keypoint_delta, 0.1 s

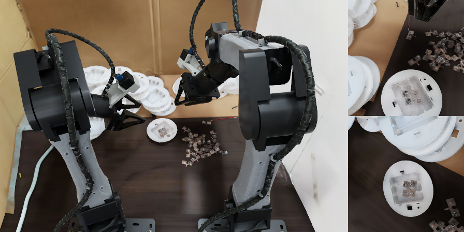R 15 597 569, -56 82 12, 78 48 39, 31. L -104 617 550, 84 49 23, 27 -1 -96, 55. Camera 719, -1 75 66, 100 1 0

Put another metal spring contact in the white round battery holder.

done
